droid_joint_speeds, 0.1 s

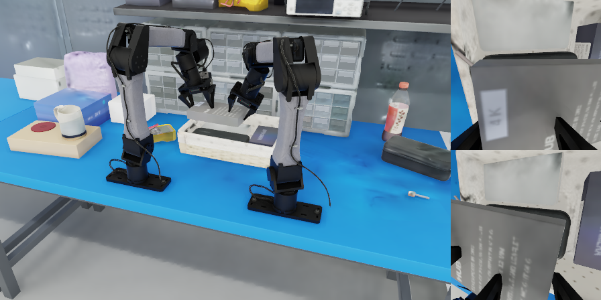R joints 31 86 72 -52 -13 34, 276 -12 155, 20 41 -89, 4 -91 -41, 55. L joints -12 89 79 -71 16 -11, 289 125 154, 8 -28 -96, -5 -96 28, 73. Camera -820 -332 635, 83 28 -48, 32 -95 0

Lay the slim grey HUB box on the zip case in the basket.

[0.00, 0.01, 0.01, -0.01, 0.00, 0.01, 0.41, -0.01, 0.02, 0.01, -0.01, -0.01, 0.01, 0.21]
